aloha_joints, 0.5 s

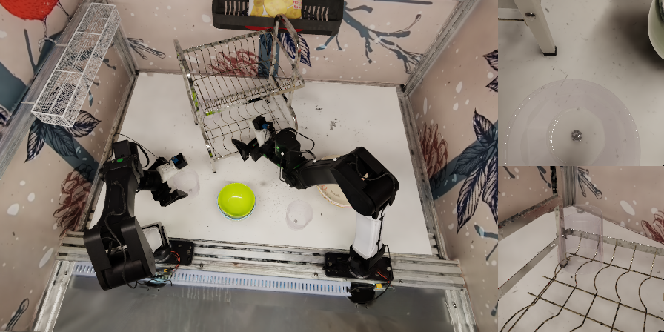R joints 43 112 52 51 -7 -2, 375 71 138, 63 76 -17, 77 -64 -1, 90. L joints 21 61 36 -56 40 78, 197 269 99, 33 -54 -77, -86 -51 -2, 89. Camera -176 32 951, 47 2 -88, 7 -100 1
[0.374, 1.066, 0.624, -0.974, 0.690, 1.369, 0.99, 0.757, 1.954, 0.899, 0.887, -0.124, -0.035, 1.00]

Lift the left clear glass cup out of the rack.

[0.437, 1.065, 0.720, -1.165, 0.703, 1.467, 1.00, 0.757, 1.954, 0.899, 0.887, -0.124, -0.035, 1.00]
